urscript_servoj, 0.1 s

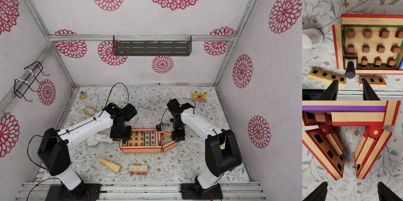R joints 22 94 70 -64 0 -69, 273 -195 95, 4 2 -100, 100 1 4, 81. L joints -42 99 81 -72 1 -43, 230 95 121, 0 0 -100, 2 -100 0, 39. Camera -130 -65 890, 63 1 -77, 0 -100 -1
servoj([0.3766, 1.6425, 1.2139, -1.1106, -0.0046, -1.2010]) # right
rq_move(30) # right
servoj([-0.7244, 1.7284, 1.4079, -1.2552, 0.0118, -0.7539]) # left
rq_move(147) # left

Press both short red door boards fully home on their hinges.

servoj([0.3733, 1.6594, 1.2083, -1.1332, -0.0041, -1.2042]) # right
rq_move(1) # right
